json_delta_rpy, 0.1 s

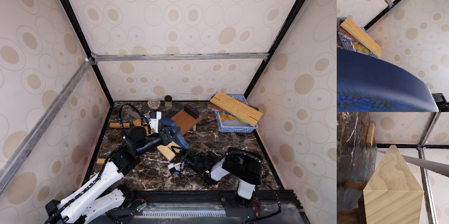R 236 48 139, 64 77 1, -1 0 100, 19. L 217 40 372, 52 -85 -6, -50 -36 79, 28. Camera -121 74 891, 65 0 -76, -1 -100 -1

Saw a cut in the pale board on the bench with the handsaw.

{"right": {"position": {"x": -0.6, "y": 0.0, "z": 0.3}, "grip": 0.00}, "left": {"position": {"x": 1.1, "y": 0.4, "z": -2.5}, "rotation": {"roll": -0.2, "pitch": 0.7, "yaw": 0.8}, "grip": 0.00}}
